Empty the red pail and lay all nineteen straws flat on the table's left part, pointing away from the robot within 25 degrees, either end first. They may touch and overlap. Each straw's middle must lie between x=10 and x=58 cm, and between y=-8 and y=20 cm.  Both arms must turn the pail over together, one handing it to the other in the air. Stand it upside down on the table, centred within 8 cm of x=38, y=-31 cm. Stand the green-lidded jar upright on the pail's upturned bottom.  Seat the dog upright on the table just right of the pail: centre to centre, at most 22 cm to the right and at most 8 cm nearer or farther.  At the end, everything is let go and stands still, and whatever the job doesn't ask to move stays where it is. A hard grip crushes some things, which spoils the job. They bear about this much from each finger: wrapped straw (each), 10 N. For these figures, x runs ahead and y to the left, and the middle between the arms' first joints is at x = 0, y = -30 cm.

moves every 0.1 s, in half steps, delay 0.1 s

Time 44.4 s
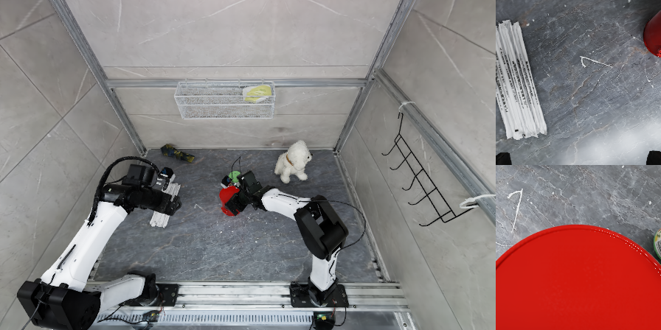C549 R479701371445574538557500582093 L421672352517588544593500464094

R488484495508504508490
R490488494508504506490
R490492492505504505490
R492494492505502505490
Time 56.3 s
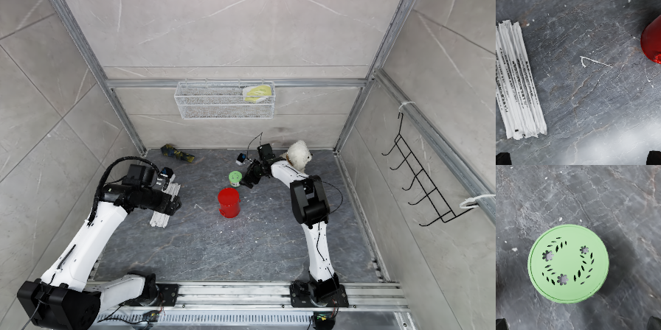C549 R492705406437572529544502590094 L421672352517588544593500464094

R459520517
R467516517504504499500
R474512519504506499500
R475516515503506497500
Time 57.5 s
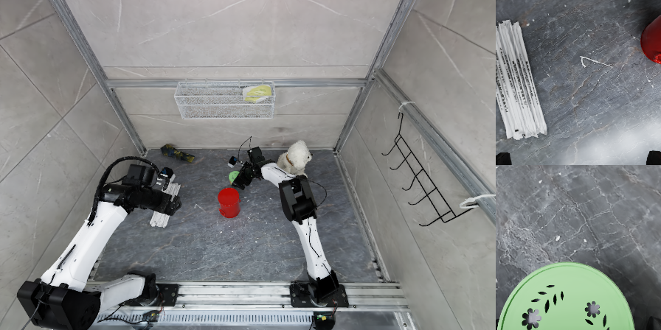C549 R483713410437572528543502590094 L421672352517588544593500464094

R487504505
R489498507502506499500
R491498506504506499500
R491498504
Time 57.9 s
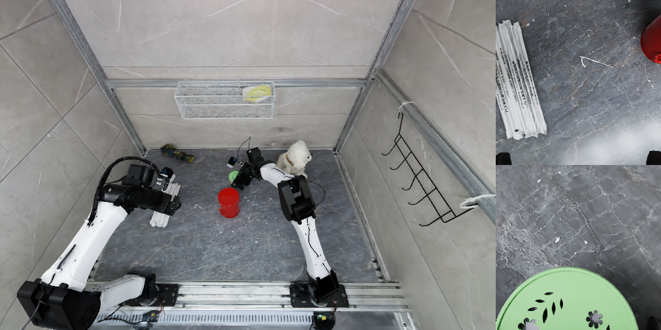C549 R482714410437572528543503590094 L421672352517588544593500464094

R491500504
R490500503
R492500500
R492502500
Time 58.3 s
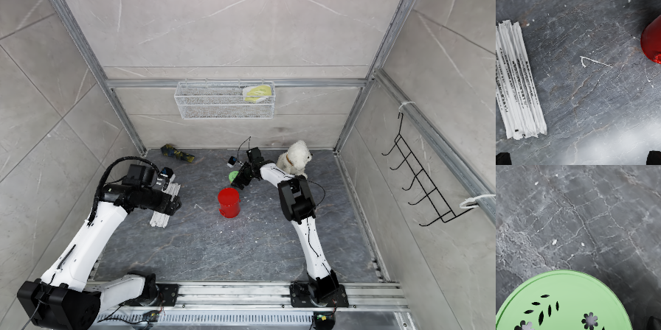C549 R482714411437572529544502590094 L421672352517588544593500464094

R492500500
R492502500
R492502500
R492500500
R492502500
R492502500
R492502500
R492502500
R492502500
R491502498
R495502497
hold
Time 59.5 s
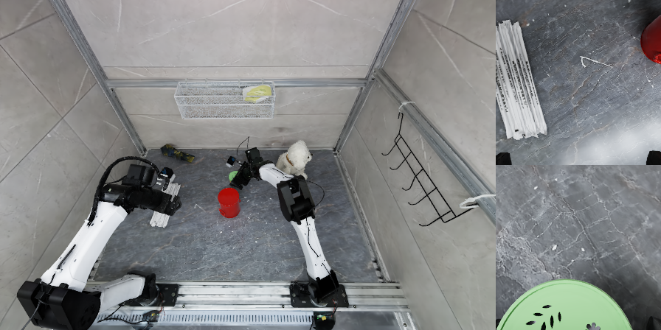C549 R481714411437572531544501590094 L421672352517588544593500464094

R504504499
R504502499
R504502499
R504502499
R504502499498500501462
R504502499498500501462
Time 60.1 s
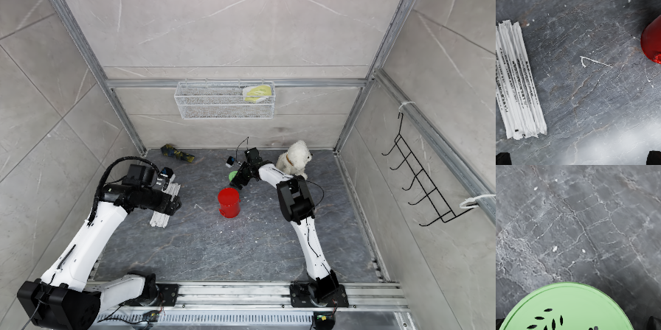C549 R480714411438572531545500589085 L421672352517588544593500464094

R504502499498500501480
R504502499498500501491
R504502499498500501491
R503502497498500501491
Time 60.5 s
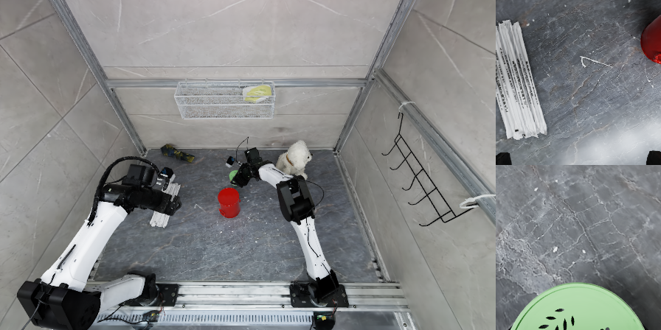C549 R480714411437572531545501589066 L421672352517588544593500464094

R501502498
R501502498
R501502498
R503502497
R503488497
R501476496
R501442489498502501490
R499410482500506500490
R498368469500512500490
R494328462505518503490
R490348470509514504490
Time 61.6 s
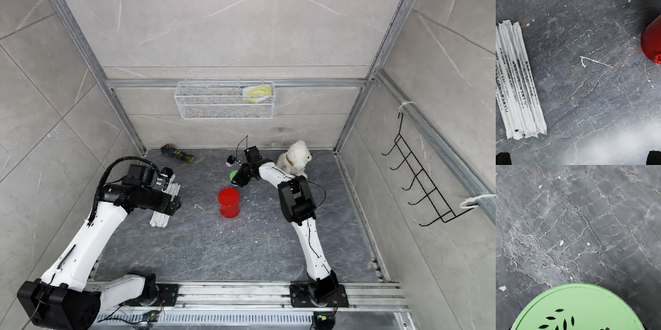C549 R481709408440575530548504587066 L421672352517588544593500464094

R492350463509518504490
R497364457504522501490
R502374435500532500490
R498364420502536501490
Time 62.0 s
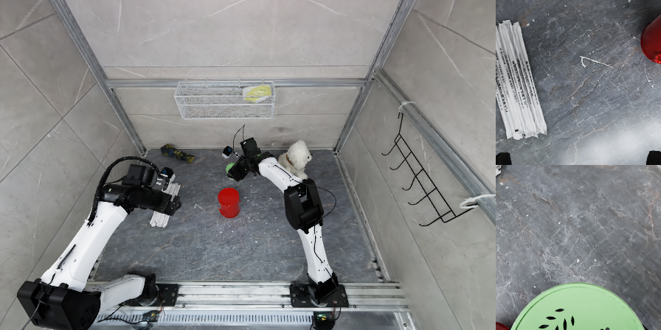C549 R479689403443573537556502583066 L421672352517588544593500464094

R495384410505540503490
R496406414507542504490
R503436433507540502490
R505460441507540504490
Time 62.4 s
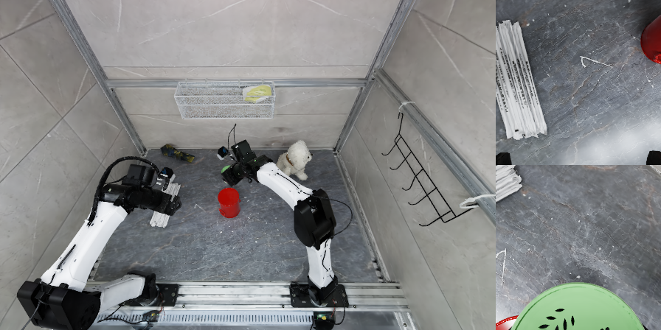C549 R476677387450575544567501574066 L421672352517588544593500464094

R504468443510540506490
R506468451512534505490
R499468465515528509490
R499470482518526512490
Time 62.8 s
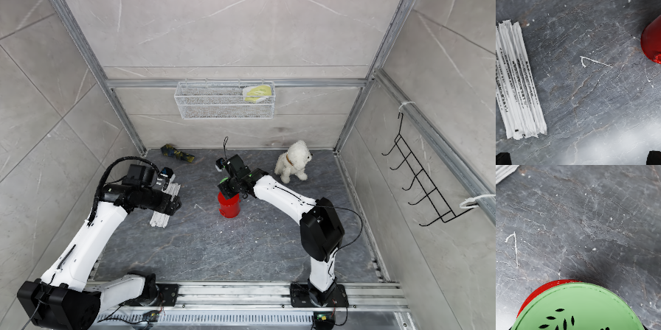C549 R475680374460578548577501564066 L421672352517588544593500464094

R502474493518522512490
R503478503517516510490
R497472513518510512490
R498470515518508512490
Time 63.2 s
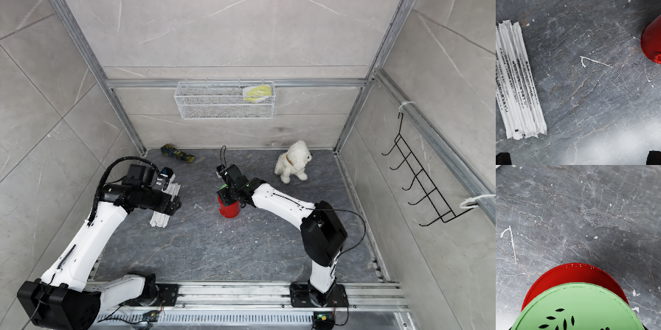C549 R476684371464578552582500558066 L421672352517588544593500464094

R499472513515506511490
R502476508512504507490
R503482505510504506490
R505488503509504504490
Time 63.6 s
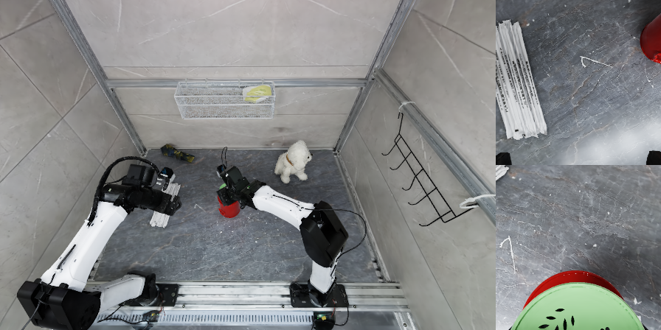C549 R475685372462574555582500557066 L421672352517588544593500464094

R505490503507502502490
R506494500506502500490
R508500500
R508498498
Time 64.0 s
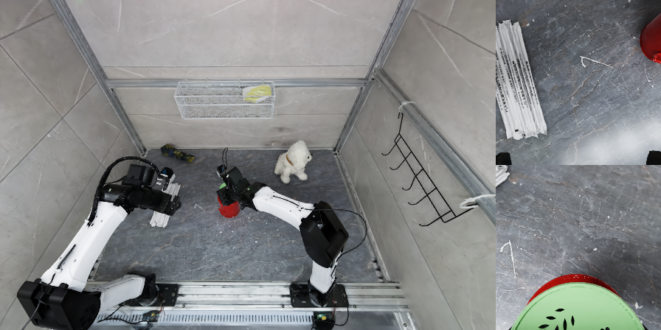C549 R474685373461573556583501556066 L421672352517588544593500464094

R510498497
R511498495
R511498495
R511498495
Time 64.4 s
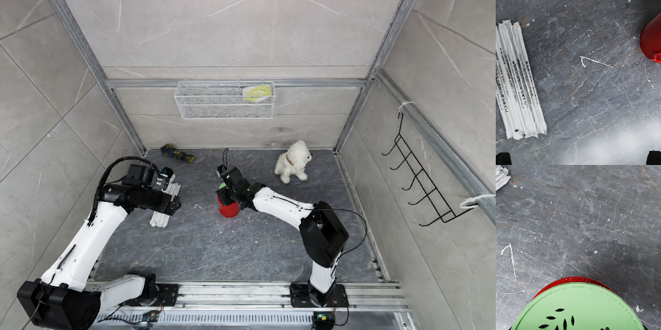C549 R474685373460572557583501556066 L421672352517588544593500464094

R511498495
R511498495
R511498495
R509498496
R507498496
R506498498
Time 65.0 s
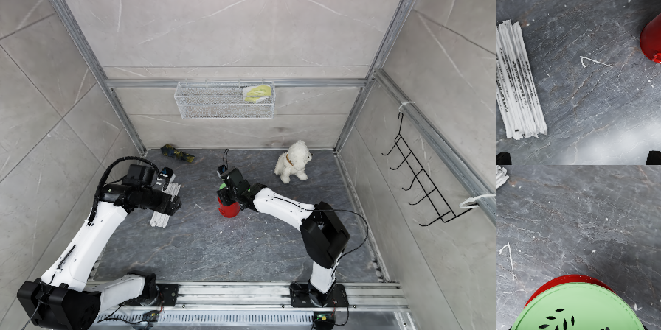C549 R475685373461572558583500556066 L421672352517588544593500464094

R506498498
R506498498
R506498498
R506498498
R506498498
R506498498
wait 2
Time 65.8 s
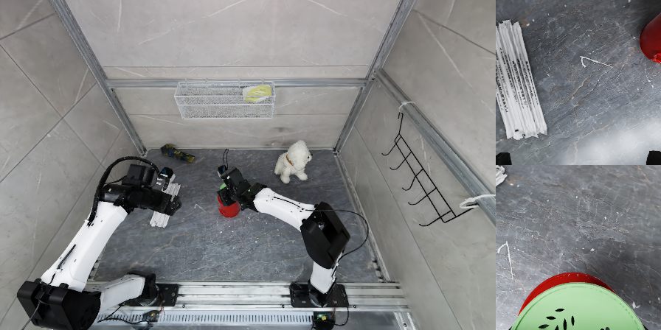C549 R475685372462572558583500555066 L421672352517588544593500464094

hold
hold
R500498500500500500529
R500500500501500502529
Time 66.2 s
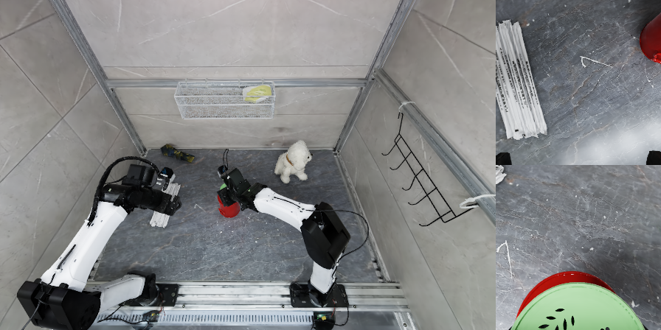C549 R476685372462572558583499555070 L421672352517588544593500464094

R498498501501500502519
R493490504
R489484507503500505500
R488482509504498507500
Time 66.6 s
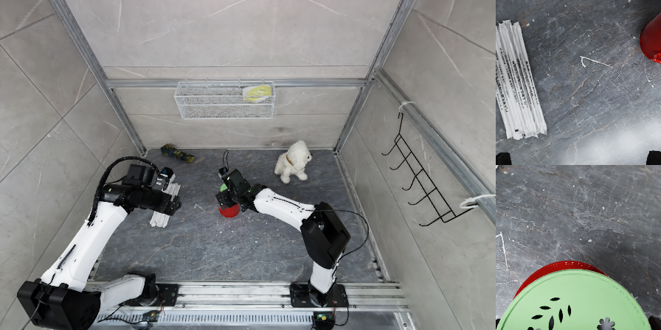C549 R477687371464574556584498555093 L421672352517588544593500464094

R488480509506498507500
R488478509506498509500
R490466503506498509500
R495454497506498509500
R502432485506498509500
R509414477506498507500
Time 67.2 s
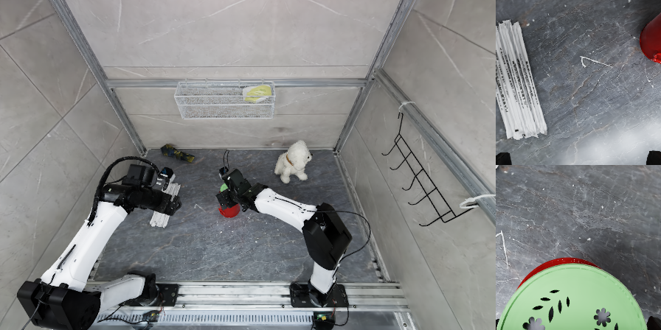C549 R478685370464574556584498555093 L421672352517588544593500464094

R520410480506500507500
R529412486505502505500
R548430508507506504500
R560450526509508502500
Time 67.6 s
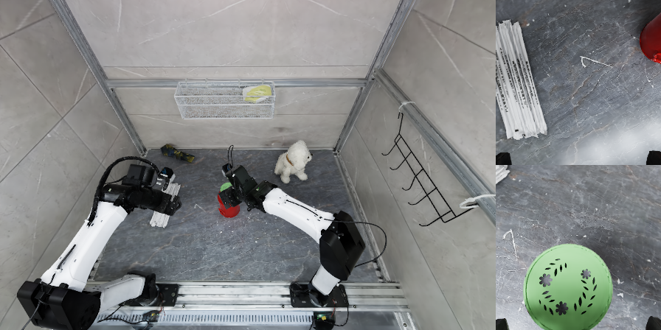C549 R482674366464574557584498555093 L421672352517588544593500464094

R566464539508508500500
R569478544508508500500
R569486542508506498500
R571488543508506498500
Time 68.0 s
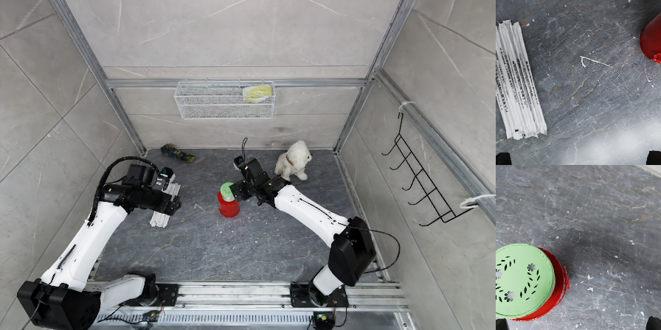C549 R495670371470573562587495549093 L421672352517588544593500464094

R546484535509502502500
R544482536509500502500
R549480537511500501500
R562478546513502503500
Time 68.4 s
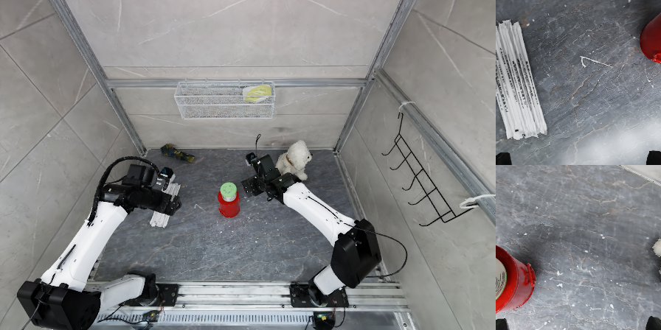C549 R506671376476573564589491544093 L421672352517588544593500464094

R545478540511502503500
R542474543514500505500
R545474546516500504500
R559472553516502504500
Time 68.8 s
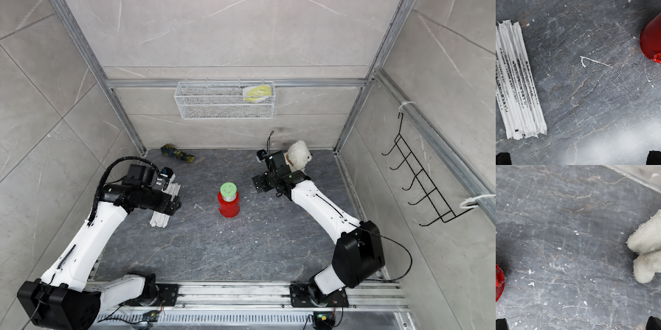C549 R517671380481573566591488540093 L421672352517588544593500464094

R545474544516502504500
R543472545515500502500
R546472548517500502500
R562472556517502502500
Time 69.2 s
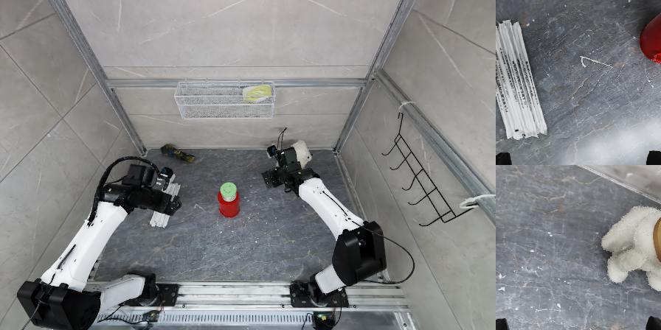C549 R527670385486572568592485535093 L421672352517588544593501464094

R546474550516502504500
R543476553515500502500
R544476557515500502500
R561476567516502500500
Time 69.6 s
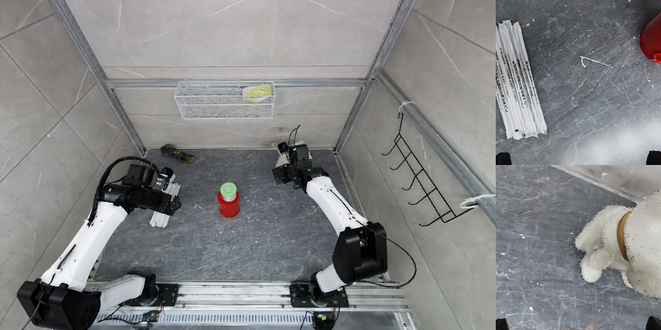C549 R538670389490570570593482531093 L421672352517588544593501464094

R547474560517502502500
R538470558517498502500
R529470555517498502500
R533470555517498502500
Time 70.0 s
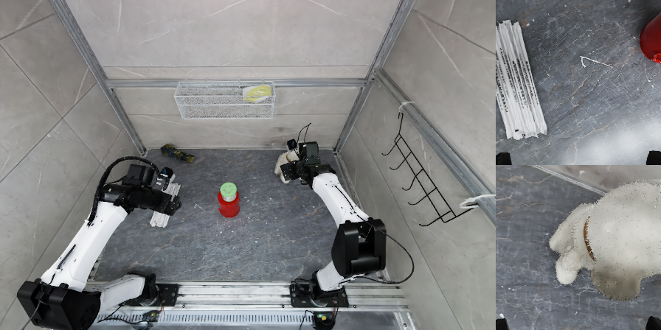C549 R548670394495569572594480526093 L421672352517588544593501464094

R528472551517498502500
R520474546515498502500
R515474544515496502500
R514474544516496504500
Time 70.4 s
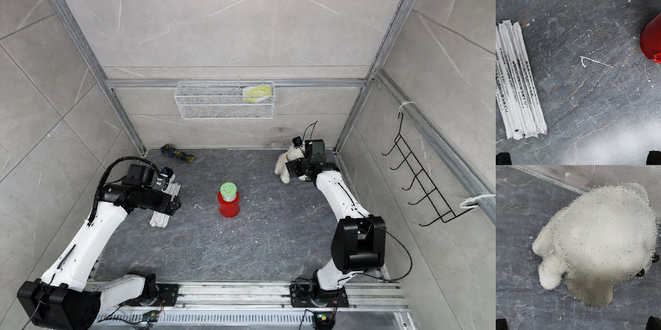C549 R553669397497568573594478524093 L421672352517588544593501464094

R513474542516498504500
R511474541516498504500
R508474539515498502500
R511474541515496502500
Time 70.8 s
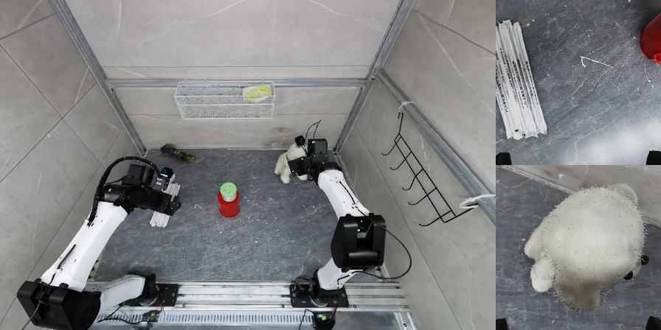C549 R556669398498568574595477523093 L421672352517588544593501464094

R510474539513496503500
R506476538514496505500
R500476533514496505500
R496478532512496505500
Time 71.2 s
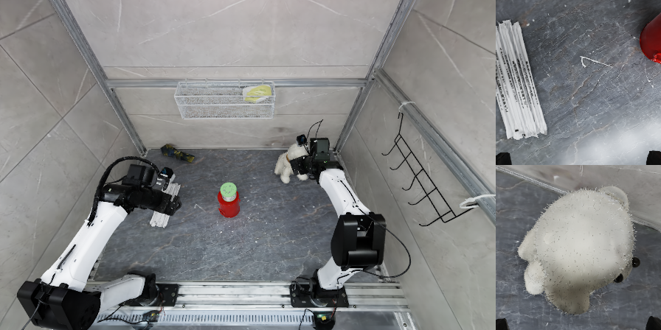C549 R558669399499567574595477522093 L421672352517588544593501464094

R498478532512496505500
R498478532512496505500
R497478530511496503500
R497478530511496503500
R497480530511496503500
R497480530511496503500
R497480530511496503500
R497480530512496505500
R497480530512498505500
R498482525511498503500
R497484521509498504500
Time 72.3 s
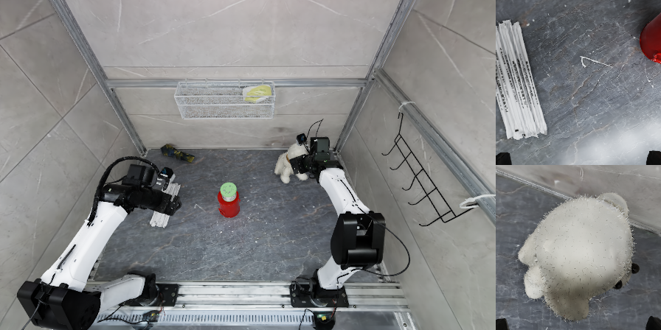C549 R558668401498566575595477523093 L421672352517588544593501464094

R499484521509498504500
R499486519507498504500
R499484519507498504500
R499486519507498504500
R499486519507498502500
R499488519507498502500
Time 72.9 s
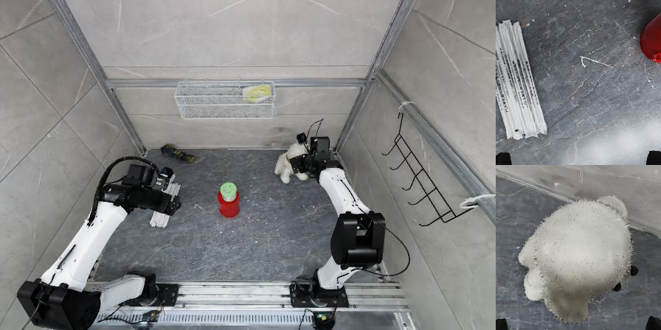C549 R558668401498565576595477523093 L421672352517588544593501464094

R499488519507498502500
R499488519507498502500
R499488519507498502500
R499488519507498502500
R500488515507498502500
R501490510505500503500
R500492506
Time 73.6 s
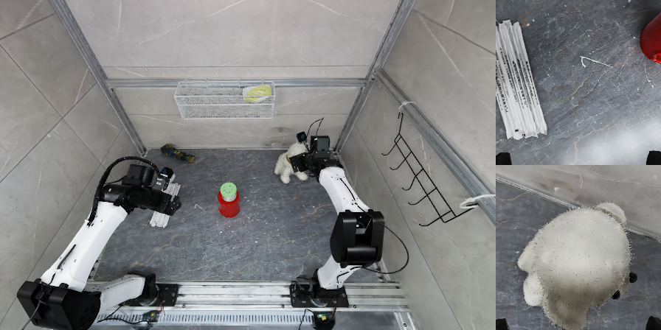C549 R558667403497564577595477523093 L421672352517588544593501464094

R499494504
R499496502
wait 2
R498504517
R500508531
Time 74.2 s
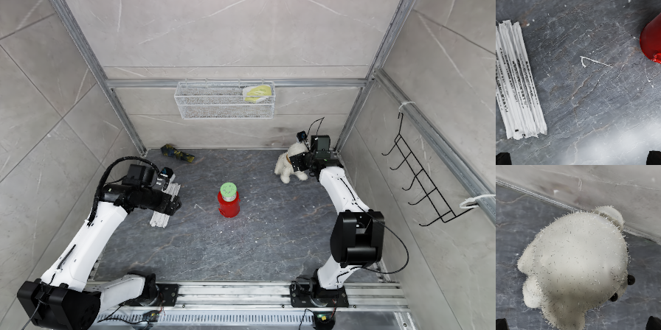C549 R558666403497564577595477523093 L421672352517588544593501464094

R499516550
R499522558
R499516544
R499516537
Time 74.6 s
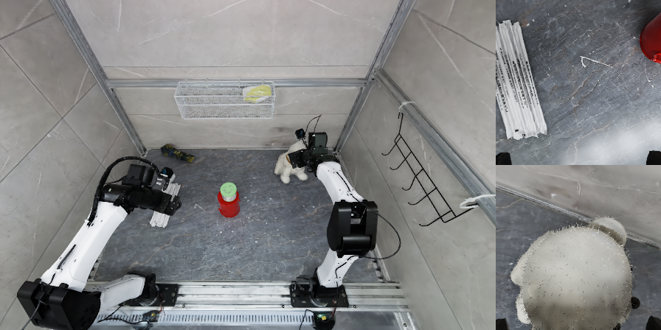C549 R558670411497564577595477523093 L421672352517588544593501464094

R499514529
R499510529
R500514525
R499514521
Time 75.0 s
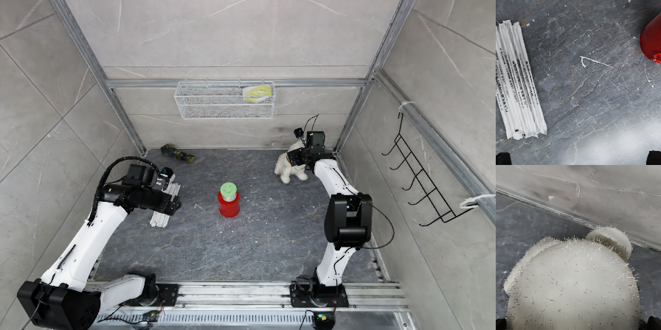C549 R558673415497564577595477523093 L421672352517588544593501464094

R499512519
R500512516
R499508513
R501508512
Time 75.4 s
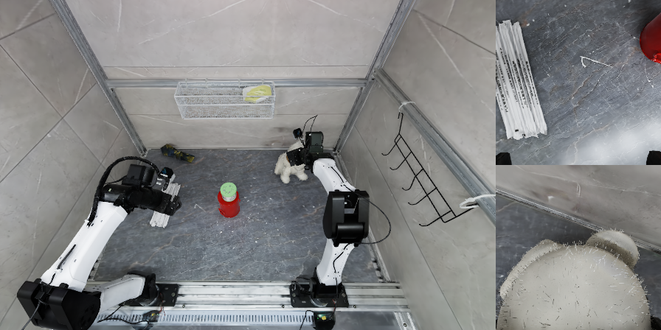C549 R558675418496564577595477523093 L421672352517588544593501464094

R502510514
R502510514
R503508512
R502506508
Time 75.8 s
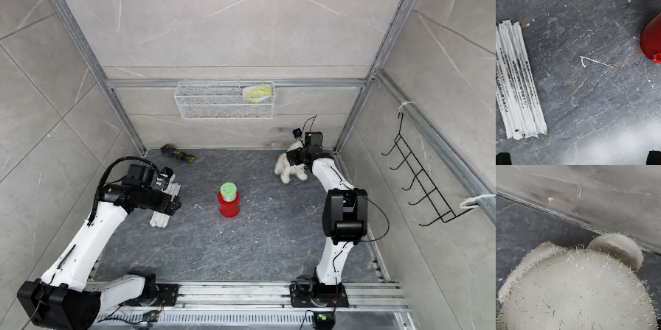C549 R557676419496563577595477523093 L421672352517588544593501464094

R503506505
R503506503
R503506503
R503504503
R503504503
R503504503
R503504503
R503504503
R502504501
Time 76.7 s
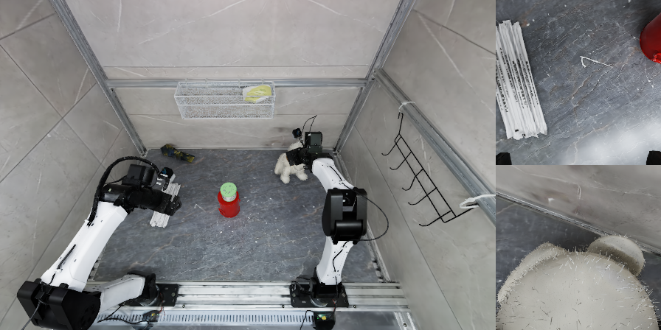C549 R557676420496563577595477523093 L421672352517588544593501464094

R502504501
hold
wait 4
R502502499500502500462
R502502499500502500462
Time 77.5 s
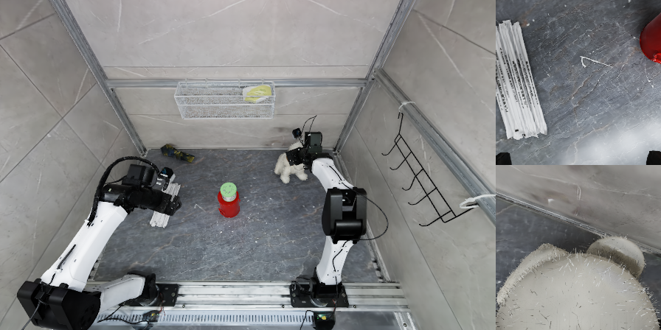C549 R557677420496563577595477523090 L421672352517588544593501464094

R501500498500502500469
R501500498500502500469
R501500498500502500469
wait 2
R497494495
R496488491
R488474485
